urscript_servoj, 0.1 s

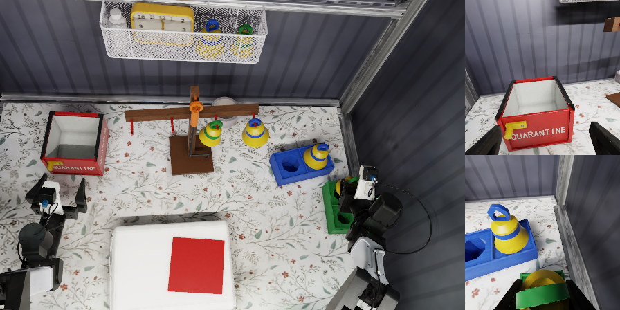R joints -36 94 49 13 -27 -15, 408 -497 134, 88 -7 -48, -8 -100 -2, 45. L joints 2 97 22 75 10 6, 415 289 159, 99 -13 0, -13 -99 -7, 92. Camera 2 -2 1205, 42 -13 -90, -6 -99 12
servoj([-0.6272, 1.6430, 0.8490, 0.2330, -0.4721, -0.2610]) # right
rq_move(129) # right
servoj([0.0312, 1.6955, 0.3822, 1.3052, 0.1778, 0.0973]) # left
rq_move(0) # left

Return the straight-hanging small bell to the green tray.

servoj([-0.6292, 1.7004, 0.7981, 0.3306, -0.4818, -0.2661]) # right
rq_move(255) # right
